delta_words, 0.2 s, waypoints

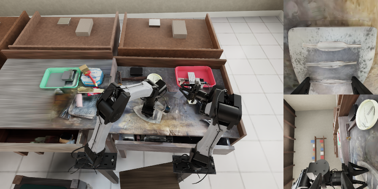R 224 759 562, -86 1 52, -2 100 -5, 32. L 43 893 483, 1 100 0, -32 1 -95, 68. Camera 917, 0 83 56, 100 0 0

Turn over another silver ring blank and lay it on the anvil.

R right 0 L right 0 tipaway 0 open 14
